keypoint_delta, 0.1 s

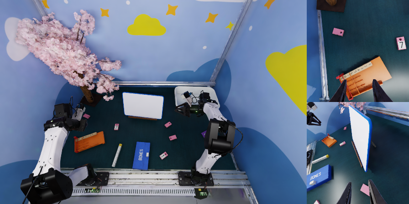R 164 704 514, -89 36 26, 39 34 85, 25. L -427 711 402, -6 86 51, 98 14 -12, 40. Camera 894, 1 78 63, 100 -1 0

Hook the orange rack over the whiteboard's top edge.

R516477460527539552559541541 L489512512516518447522513492
